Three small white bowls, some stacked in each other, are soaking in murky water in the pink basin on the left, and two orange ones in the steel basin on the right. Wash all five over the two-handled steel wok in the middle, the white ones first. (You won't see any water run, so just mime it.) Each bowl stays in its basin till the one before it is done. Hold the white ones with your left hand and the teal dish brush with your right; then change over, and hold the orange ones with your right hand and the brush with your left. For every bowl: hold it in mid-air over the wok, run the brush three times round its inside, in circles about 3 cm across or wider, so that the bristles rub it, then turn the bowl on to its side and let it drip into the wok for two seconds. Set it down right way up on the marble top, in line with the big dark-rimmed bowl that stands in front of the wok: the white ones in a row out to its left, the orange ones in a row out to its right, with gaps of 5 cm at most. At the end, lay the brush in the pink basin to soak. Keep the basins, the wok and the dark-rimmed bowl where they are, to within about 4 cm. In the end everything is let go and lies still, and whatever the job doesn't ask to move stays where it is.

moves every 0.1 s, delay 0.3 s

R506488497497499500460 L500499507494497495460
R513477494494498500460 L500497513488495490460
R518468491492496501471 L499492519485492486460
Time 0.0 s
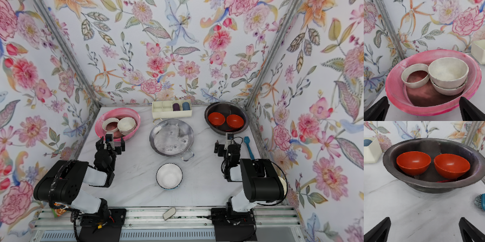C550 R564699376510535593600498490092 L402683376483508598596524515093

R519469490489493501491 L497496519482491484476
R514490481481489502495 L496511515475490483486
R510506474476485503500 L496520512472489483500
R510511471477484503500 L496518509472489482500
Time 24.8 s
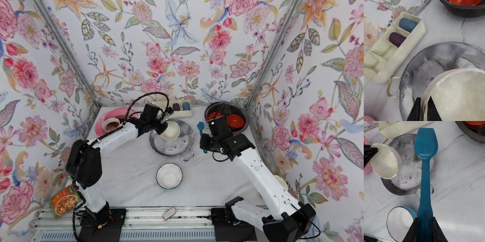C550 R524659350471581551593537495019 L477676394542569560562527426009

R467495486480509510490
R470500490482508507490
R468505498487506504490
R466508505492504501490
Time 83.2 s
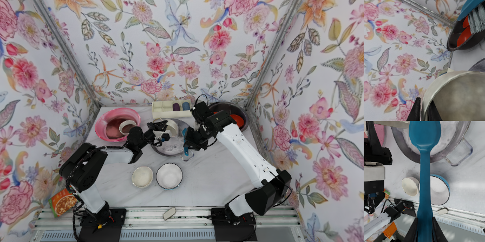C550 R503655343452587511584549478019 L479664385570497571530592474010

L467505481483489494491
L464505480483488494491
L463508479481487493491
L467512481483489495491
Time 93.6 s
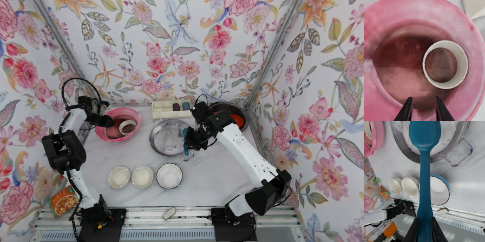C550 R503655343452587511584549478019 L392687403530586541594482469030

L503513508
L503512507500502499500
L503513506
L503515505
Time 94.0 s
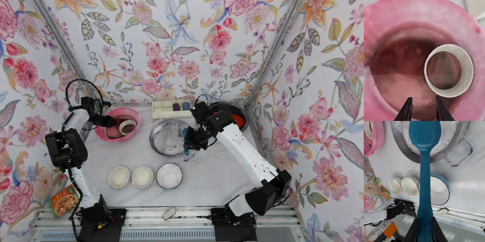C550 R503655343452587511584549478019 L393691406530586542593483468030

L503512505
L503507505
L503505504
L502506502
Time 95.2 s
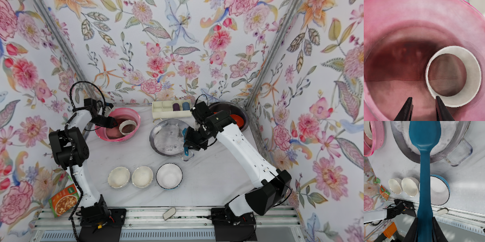C550 R503655343452587511584549478019 L394696408531586541593482467030

hold
L505507507501500500500
L509514513501499500500
L511518515501499500500
L510519513
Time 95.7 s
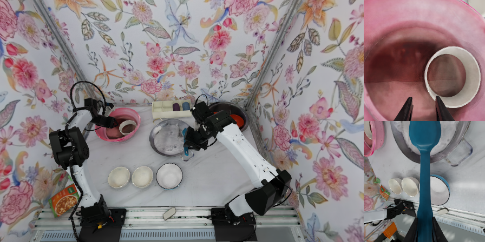C550 R503655343452587511584549478019 L394696408532585541593482467030

L505515511
L502511508501497501500
L499509505500497501500
L499509503499497501500
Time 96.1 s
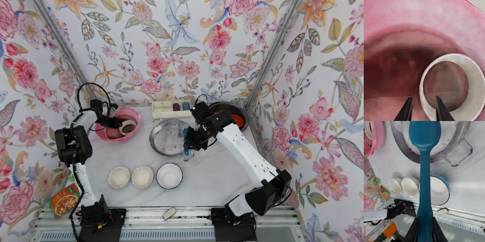C550 R503655343452587511584549478019 L399701412533585541592482464030

L499512501498497501500
L500513501497497501500
L500513501497497501500
L500513501498497501500
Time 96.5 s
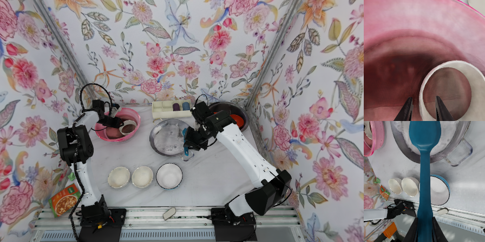C550 R503655343452587511584549478019 L400703414533584543592482464030

L498509501498497501500
L497506501499497502500
L497505499498497501500
L496504499498497502500
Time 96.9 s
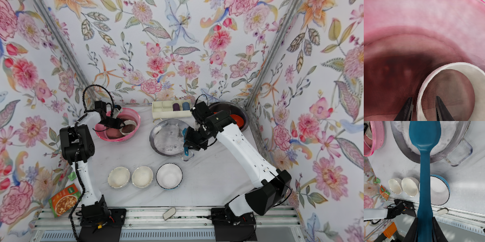C550 R503655343452587511584549478019 L401706415534584542591481464030

L496505499498497502500
L496504499498497502500
L496504499499497501500
L497503499
L498502499
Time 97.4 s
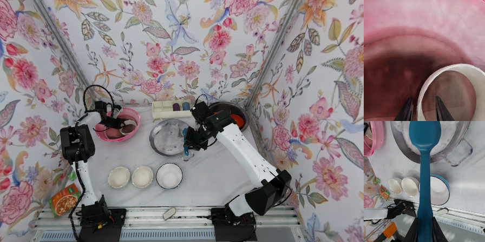C550 R503655343452587511584549478019 L401707415533585542592482464030

L499502498
L499502498
hold
hold
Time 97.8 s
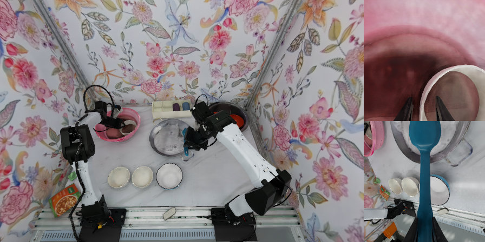C550 R503655343452587511584549478019 L400707415532585542593482466030

hold
hold
hold
hold
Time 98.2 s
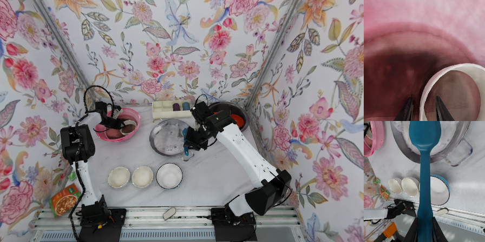C550 R503655343452587511584549478019 L400708415531585542593482467030

hold
L501498500500501500470
L501498500500501500470
L500498500500500500489
L500498500500500500490
L500498500500500500490
L500499500500500500490
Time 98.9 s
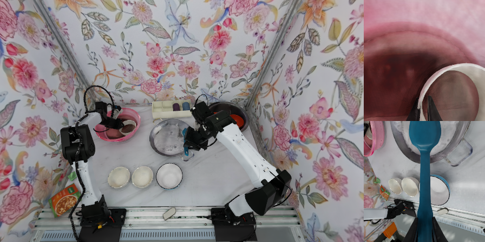C550 R503655343452587511584549478019 L400708415531585542593482467010

L499483500
L498469501
L498462501
L498451505
L497447503
L497449501
L495447500504503501490
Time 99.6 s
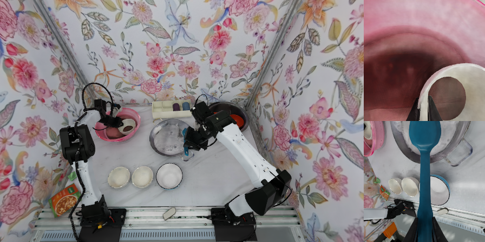C550 R503655343452587511584549478019 L400703415531586540593481467010

L493448498505506501490
L491446498506507501490
L503450497510511501490
L518458495511515501490
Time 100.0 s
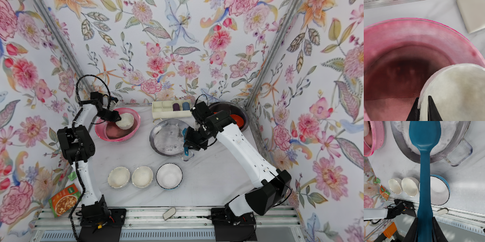C550 R503655343452587511584549478019 L400690416531586541592483466010

L526468492510515500490
L537468493513514500490
L548466494517513500490
L551464498519512500490
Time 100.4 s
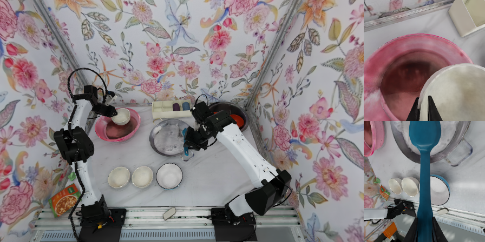C550 R503655343452587511584549478019 L398680416531585544590489458010

L551464501520512500490
L547467503520511500490
L545472500518510500490
L531473502516507499490
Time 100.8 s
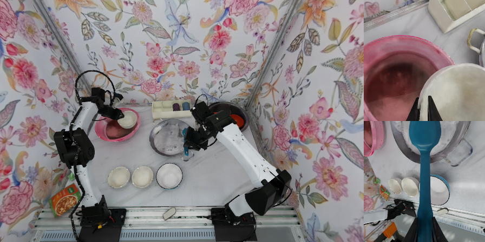C550 R503655343452587511584549478019 L411680412535583543584492447010

L532472502516507499490
L534471501517507500490
L541472498517508500490
L533470500515506500490
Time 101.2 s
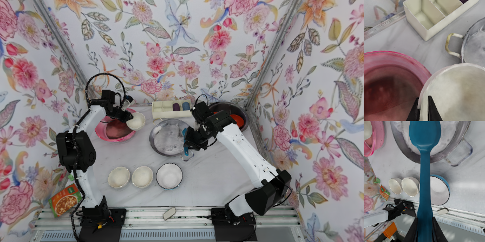C550 R503655343452587511584549478019 L424680409539580545578497438010

L534470501516506499490
L533471501516506499490
L538474498516506500490
L545473497516508500490
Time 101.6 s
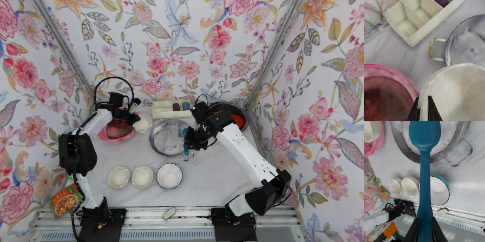C550 R503655343452587511584549478019 L436680406542578546573501431010

L548472496517508499490
L546472497517508498490
L529471502515504498490
L529470503515504497490
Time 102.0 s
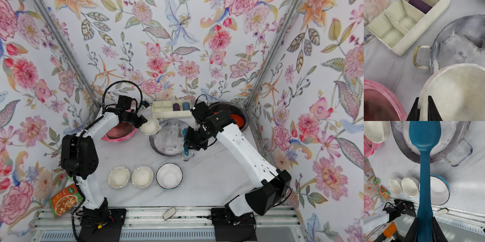C550 R503655343452587511584549478019 L448682402544577546566507425010

L533471501516505497490
L540473497516506498490
L533472499514505497490
R491501505500504501490 L535470499514506496490
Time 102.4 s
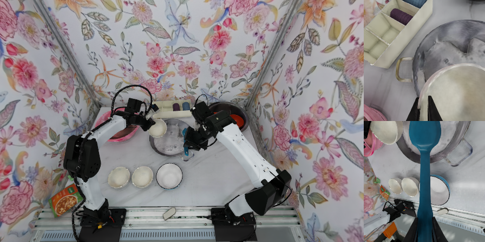C550 R503655343452587511584549478019 L459682399547575547560512421010

R481502511500508502490 L535471500515506496490
R473503516500511502490 L540474499515507497490
R477503514500509502490 L533475500513506497490
R473501517500511503490 L521476504511503496490
